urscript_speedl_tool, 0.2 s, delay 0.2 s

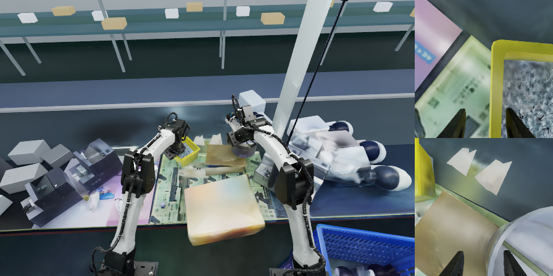R 109 685 660, -32 81 49, 87 4 49, 40. L -196 791 656, -22 93 28, 76 -2 65, 41. Camera 849, -1 71 70, 100 2 0

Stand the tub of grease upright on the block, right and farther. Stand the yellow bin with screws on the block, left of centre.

speedl(in_tool([0.001, 0.002, -0.002, -0.02, 0.01, 0.00]), a=5) # right
rq_move(160) # right
speedl(in_tool([-0.001, 0.001, 0.000, 0.01, -0.01, 0.00]), a=5) # left
rq_move(154) # left
